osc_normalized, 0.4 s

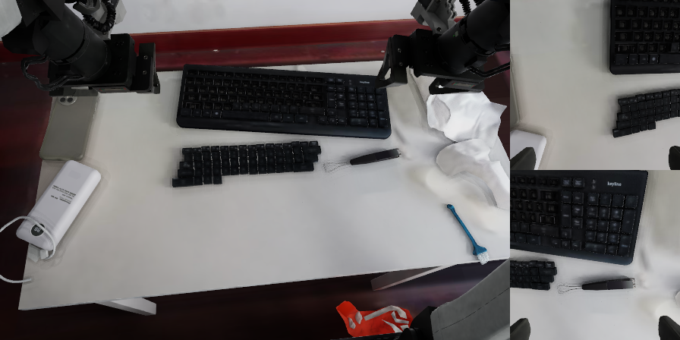R 387 -295 168, 22 18 -96, -4 -98 -19, 94. L 405 140 173, 25 -19 -95, -14 -98 16, 94. Camera 55 -2 608, 42 -8 -90, -10 -99 4

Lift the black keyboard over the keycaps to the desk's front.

[0.163, -0.028, -0.232, 0.077, 0.076, -0.009, -1.00, 0.192, -0.203, -0.236, -0.077, 0.065, -0.058, -1.00]
